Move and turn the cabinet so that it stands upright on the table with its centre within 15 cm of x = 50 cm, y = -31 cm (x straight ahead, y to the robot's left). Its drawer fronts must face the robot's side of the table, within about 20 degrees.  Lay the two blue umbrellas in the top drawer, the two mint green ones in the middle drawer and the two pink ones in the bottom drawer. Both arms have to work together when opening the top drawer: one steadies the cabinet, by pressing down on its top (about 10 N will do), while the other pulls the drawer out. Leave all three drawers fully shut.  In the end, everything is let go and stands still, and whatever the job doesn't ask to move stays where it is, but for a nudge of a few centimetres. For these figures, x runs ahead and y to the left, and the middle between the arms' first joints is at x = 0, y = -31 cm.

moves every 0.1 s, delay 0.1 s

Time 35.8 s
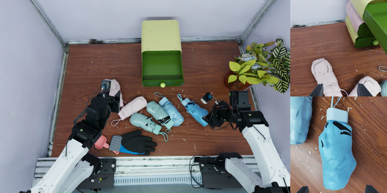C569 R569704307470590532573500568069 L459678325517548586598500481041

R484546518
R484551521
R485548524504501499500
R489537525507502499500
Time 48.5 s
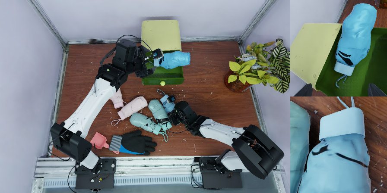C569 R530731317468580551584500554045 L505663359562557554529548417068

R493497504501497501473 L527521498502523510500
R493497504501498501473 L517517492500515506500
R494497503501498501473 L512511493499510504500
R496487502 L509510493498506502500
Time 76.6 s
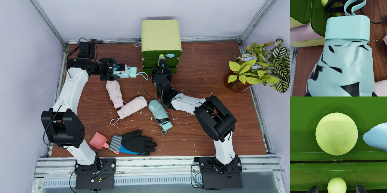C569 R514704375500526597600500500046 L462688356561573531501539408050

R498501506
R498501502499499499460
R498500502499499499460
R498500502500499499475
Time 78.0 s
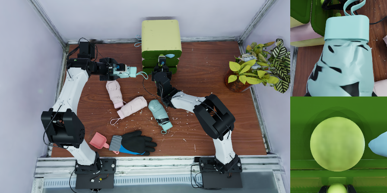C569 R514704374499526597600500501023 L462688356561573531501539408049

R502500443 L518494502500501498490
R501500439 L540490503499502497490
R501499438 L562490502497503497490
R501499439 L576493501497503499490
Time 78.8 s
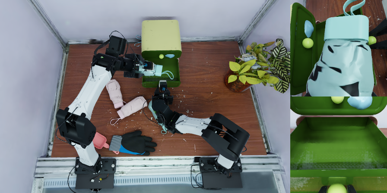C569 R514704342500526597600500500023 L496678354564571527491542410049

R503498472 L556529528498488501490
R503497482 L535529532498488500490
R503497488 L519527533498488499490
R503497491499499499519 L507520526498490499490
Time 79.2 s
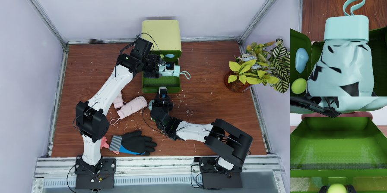C569 R514704336500526597600500500023 L515684357562573528494540409049

R503497491499499499519 L505514518499493499490
R503497492500499499517 L503510514500495499490
R503495493 L503511512501497499490
R503495496 L503512511
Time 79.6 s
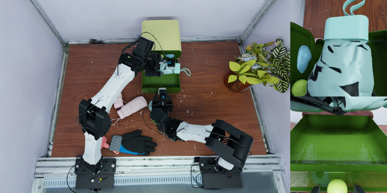C569 R514705334500527596600497501041 L515685360561573530499539408049

R502496498 L503512511
R502498499 L502513509
L501513506
R501497491 L500507503
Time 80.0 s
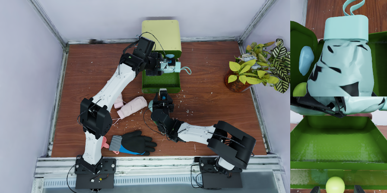C569 R515704333500527596600497501041 L516687363561573532500540408049

R500495483 L499502501
R499495473497498501500
R501498469493497499500
R505504468486493496512 L499501498
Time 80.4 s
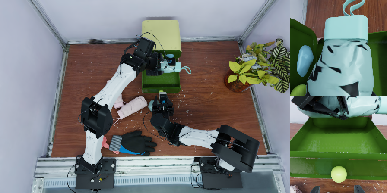C569 R513701326495527596600499505041 L516688363561572533501540409049

R508512468480490493512 L499501499
R509520466474487491514 L498501499
R508525463469485490508
R506526458465483489514
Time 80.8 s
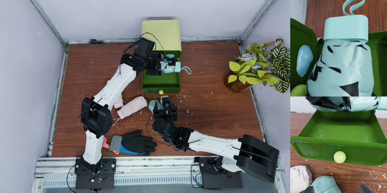C569 R515700317487543589599497516060 L516688363561573532501540408049

R503523454462482489510
R502520453461482489505
R504520451461482489500
R507519459467486490500
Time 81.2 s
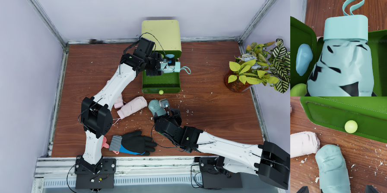C569 R515703305477570568594497534069 L516688363560573532501540408049

R509516466474490492500
R507511478482494494500
R504506487489497497500
R501502494493499499500
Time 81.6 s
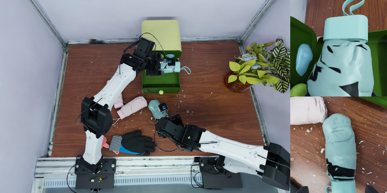C569 R517707297478583551591498542069 L516688363560573532501540408049

R500500497496499500500
R500499499497500500500
R500498500
R499498500
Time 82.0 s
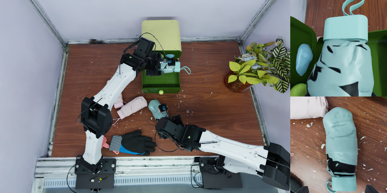C569 R517707296478584549590499543069 L516688363560573532501540408049

R499498500
hold
hold
hold
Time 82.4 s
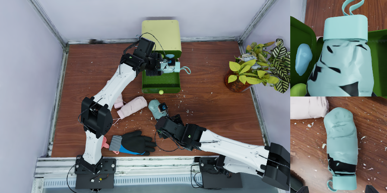C569 R517707296478585548590499543069 L516688363560573532501540408049

hold
hold
L500508502
L499516506
R500507506500499500500 L499527510
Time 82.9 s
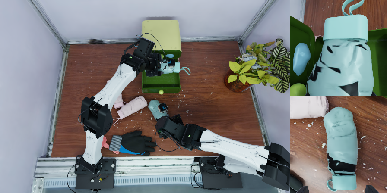C569 R517707296478585548590499543069 L515691362559574531500538408049

R500514511 L500533516
R497530521500496500500 L502534518502501498490
R495545525500492499500 L504534518502501498490
R492551525500491499500 L506530515
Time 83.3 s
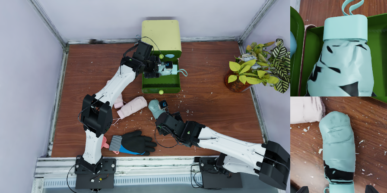C569 R518713302479585547591499542069 L514699365559574531501538408049

R486546523501491501500 L506525513
R481534519502492503500 L507517510501502498490
R481528517503494504500 L506512508501502498490
R487522513502495503500 L505509505501501498523
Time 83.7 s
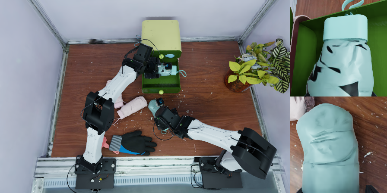C569 R515726309477586545588498547069 L514704367559574531500538408049

R491519510502497502500 L505506502501501498523
R494512505502497502500 L505507500501501498520
R496508501501498502500 L503507497
R498506499501498501460 L503505497
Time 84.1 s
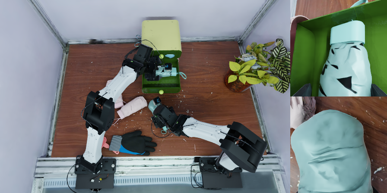C569 R513729312475585546588499548069 L514705367560573531500539408071

R500507498500498500460 L502502497
R501508497500498499462 L497491496
R501509498500498499466 L491483492
R501509498500498499466 L479469486
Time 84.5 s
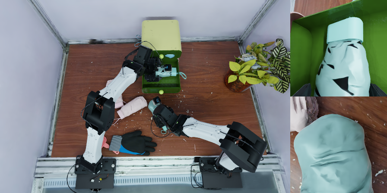C569 R512729312474585547588500548052 L514705366561573531500539408071

R501509498499499499466 L468459482
R503498496 L465462481498498500500
R504488495 L468472481495497501500
R505470492498499499490 L467489480487488500500
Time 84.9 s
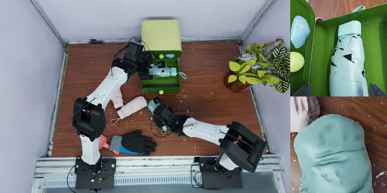C569 R512729312474584547587500549052 L504688363562570536504544410071

R505452490498498499490 L464502479480480500500
R499429493500487499490 L460509479476471499500
R493414496502476500490 L459507482475465498500
R492413503503466499490 L459508483476462498500
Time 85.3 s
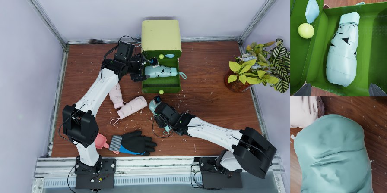C569 R512713310471586543582499557052 L494687358556574537524528407071

R497420508503460497490 L460509485477460498500
R502432519504458495490 L461514484478458499500
R504439525505456495490 L461516484479457500500
R504452538504457496490 L462519483480456501500
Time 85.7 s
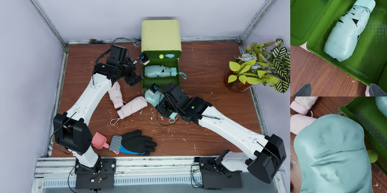C569 R512688320459584536559494580052 L484688353545579541557509418071

R503464545502459497490 L461519483482455501500
R502482546499462498490 L461521482484454502500
R500494542497464499490 L461523481485453503500
R496510531493466501490 L462524480487453503500
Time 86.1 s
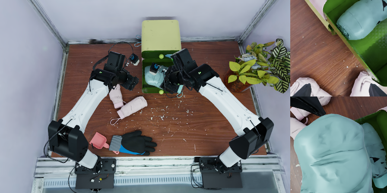C569 R514681343453585525532490594052 L474692347529586543585498447071

R494519524491468502490 L463525479489453504500
R493520508490474503490 L462525476491452504500
R493515497491479503490 L463524475493452505500
R495502486493486504490 L464522475496454505500
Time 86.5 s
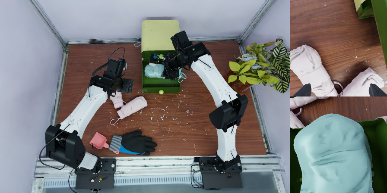C569 R514691354452587507509497600052 L465699340510590543599495488071

R494491485496490505490 L463521476498455506500
R495487486497494505490 L468517480499463506500
R495487489498496505490 L474512485500471506500
R495487491498497505490 L482506490500481506500
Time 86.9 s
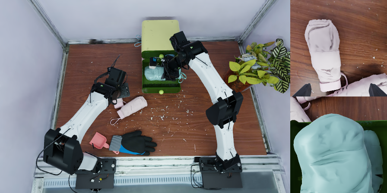C569 R514692353451587502502499600052 L458704335494591541597496524071

R495488491498498504490 L486504493500488506500
R496489493498498504490 L489503494499493506500
R497491495499499503490 L490504493499495506500
R499494497 L491504493498497506500
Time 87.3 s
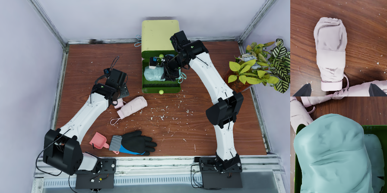C569 R513690351448585500500500600052 L457704334491590542595495531071

R500497498 L491504493498497506500
R500498499 L493503495498498505500
L495503496499499504500
R501498500 L497503497
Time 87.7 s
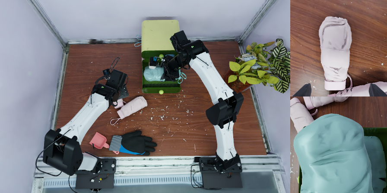C569 R512690350447585499500501600052 L455704333487590541594499533071

R501498501 L498503498
hold
hold
hold
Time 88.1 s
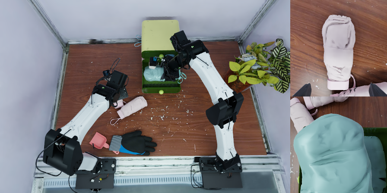C569 R512690350447585499500501600052 L454705332485590540594501533071

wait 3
R500505501498500500490 L499508500500501499500
R500512501496500500490 L498517499500503499500
R499524501494500500490 L497530500500505499500
R498537501493500500490 L498537504502507498500
R498545501493500499490 L499539515503506497500
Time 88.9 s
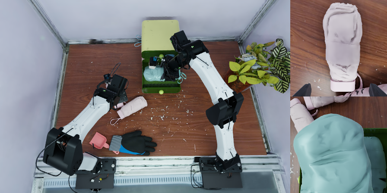C569 R512691350447585497500503600052 L452714329484591538595504530071

R499547502495500499490 L501539524504504497500
R498538504 L503535530504503497500
R498532505 L503533528503503497500
R497524505 L503525523503502497500
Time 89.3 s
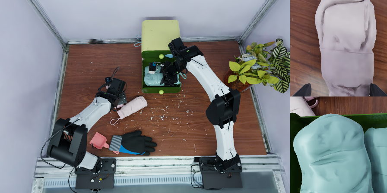C569 R513702349449586493500508600052 L451724333486591539596503528071

R497520505 L500523517502501498500
R498513504 L498518510
R499508503 L500511507
R499506503500500501514 L502507507501501499460
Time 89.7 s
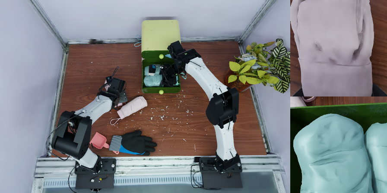C569 R512707350448585494500507600051 L451729337487590541596501528071

R499505503499500501514 L502506506500501499460
R499506504499500501512 L502507504500501499464
R500506504 L501508504500501499469
R501508503 L501507504500501499469
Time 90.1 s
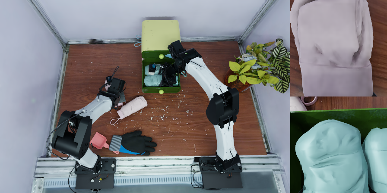C569 R511706351446584495500506600064 L451729338487590542596501528049

R502510502 L501507503499501499469
R509504501498501498500 L501497501
R515495501497501497500 L502486499
R525479502497501497500 L502475498
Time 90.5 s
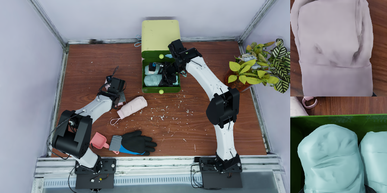C569 R512704351445584495500505600064 L451729338487590542596501527049

R532465502498500497500 L502465497
R529473498496502496500 L504461502501511502490
R522488490493503495500 L506459508505521504490
R509503483492512494500 L509460516508532506490
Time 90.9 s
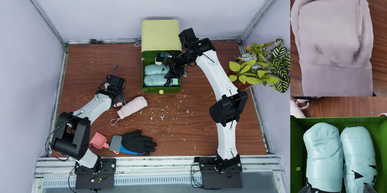C569 R520689356444583503504499600064 L451725337489592538598504520049

R499505480495520494500 L510463520509539507490
R493500478502527495495 L511463524511543507490
R488493485510531496495 L513461527513545507490
R487495489516534499494 L515458530516546506490
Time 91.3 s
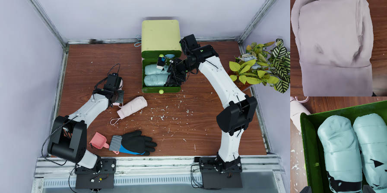C569 R520689346448585506519505598061 L452722338496592540599510487049

R489500494519537501500 L517455532518547505490
R491506495522539504495 L518454533519548504490
R491504498525541507500 L518453533519548504490
R492502502528543510495 L520453532520549504490
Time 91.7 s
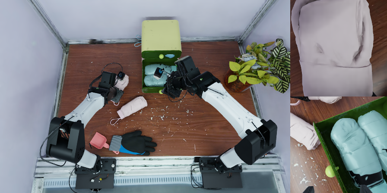C569 R517690334453582532545491589055 L453719342508590543583518448048

R493498506530544514500 L520455530519549504490
R495498510530546517495 L520460526518549504490
R499498512530547520500 L520466522516549505490
R501500513529547522500 L520471518514549505490
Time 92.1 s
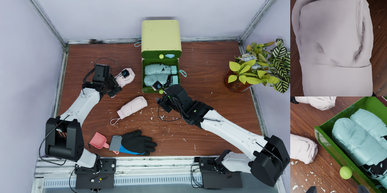C569 R512694327461567563571478567049 L456710350523585548552531420048

R505502511529547524500 L520473514514549505490
R508509511528547526500 L518474511512541503490
R511520508526546526500 L516476507511533501490
R515519509521539522500 L514479503508522499490
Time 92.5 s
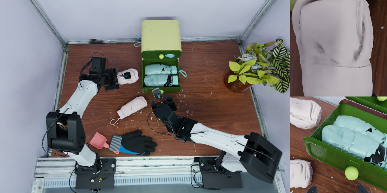C569 R510701326481543588594484529048 L458707355536583542510542410048

R517512511518532520500 L512482501506514497490
R517500522514524515500 L511483501504508496490
R515497530511517510500 L510483503503505495490
R513499533507512505500 L509483504503504494490
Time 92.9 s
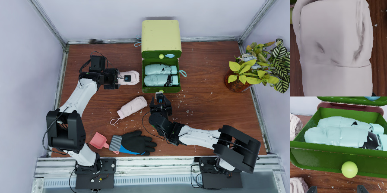C569 R511704329493531595600496508048 L459707355538583540500543410048

R510499535506509503500 L509482504503503494490
R505501539504506501500 L508484504503503495490
R502504544503503499500 L505489502502502496490
R501505554502503499500 L503493500
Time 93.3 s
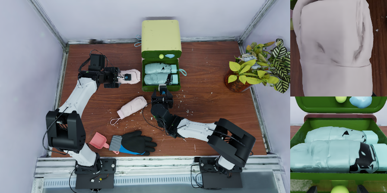C569 R513702340498528596600500502048 L461704356542581541499545411048

R502505559502502498500 L501496500
R501507561 L500497500
R501508561 L500497500
R501510555 L499497501
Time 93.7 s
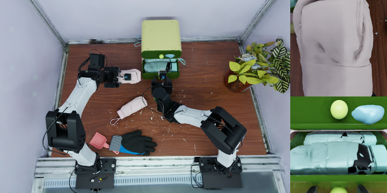C569 R513701359499527596600501501048 L462703356544580540499545411048

R501511549 L499497501
R500514536499501497500 L499497501
R501517528498501496500 L500498501
R502520521498502496500 L500498500
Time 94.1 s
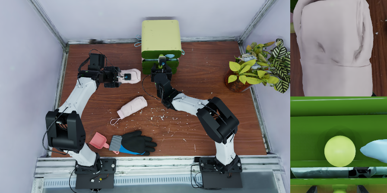C569 R513699375498524597600502502048 L461703356544580541499545411048

R503521518498502496500
R504521513498503496500
R505521509498503496500
R505520508498503497500
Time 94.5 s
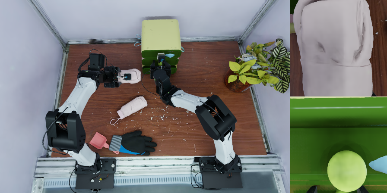C569 R512699378498525597600501502048 L461703356544580541499545411048

R506520507498503497500
R506520499498503497500
R506520491498503497500
R506520481498503498500
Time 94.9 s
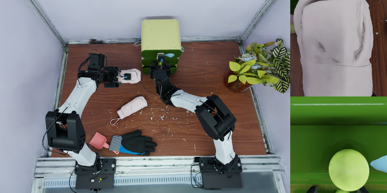C569 R512700378498525597600501502048 L461702356544580541499546411048

R505519472498503498500
R505524471500503499495
R501522473503504501495
R502527476505504503500
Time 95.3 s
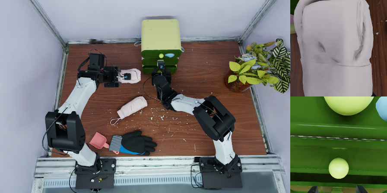C569 R513710370497531595600496504044 L461702356544580541499546411048

R504535478505505503500
R506538482504506502500
R507536485502506501500
R506520490503506502500
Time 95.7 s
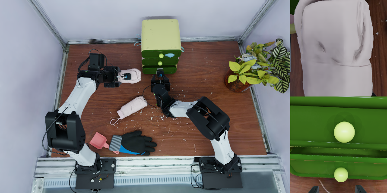C569 R513718366497529596600497504044 L461702356544580541499546411048

R506508494504506502500
R506505495503505502500
R507509494501505500500
R507511493500505500500
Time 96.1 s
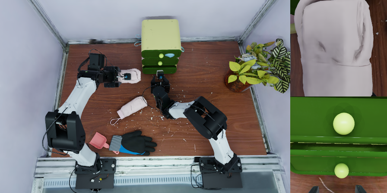C569 R512719365497527596600499503044 L461702356544580541499546411048

R507512493500505499500
R506511494500504499500
R505509496
R503503498
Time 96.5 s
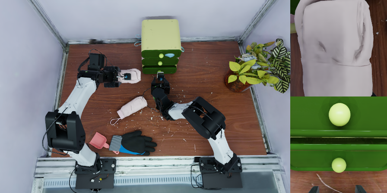C569 R514722364501527596600498500044 L461702356544580541500546411048

hold
hold
hold
hold
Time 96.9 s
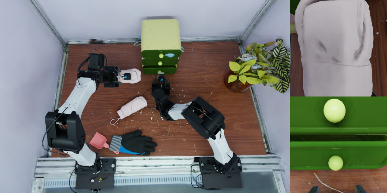C569 R514722364502526596600499499044 L461702356544580541500546411048

hold
R499500505
R500500511
R499500517
R499500523
R499501525
R500502525
R499504522498497498500
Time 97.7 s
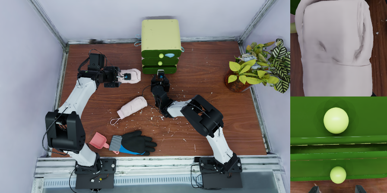C569 R514721370502524597600501497044 L461702356544580541500546411048

R498505520498497497500
R498505514498497497500
R498505509498497497500
R499504506497497497460
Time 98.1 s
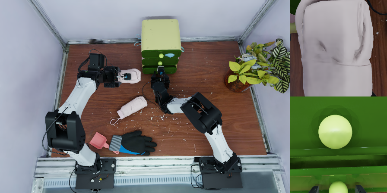C569 R514722374501525597600501498044 L461702356544580541500546411048

R499503505498498497460
R499503505498498498478
R498503505498498498478
R499502504498498498478
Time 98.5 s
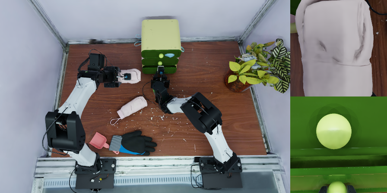C569 R514722374502525597600501498023 L461702356544580541500546411048

R499502502498498498490
R499503500499498498490
R499502496499498498490
R498502492
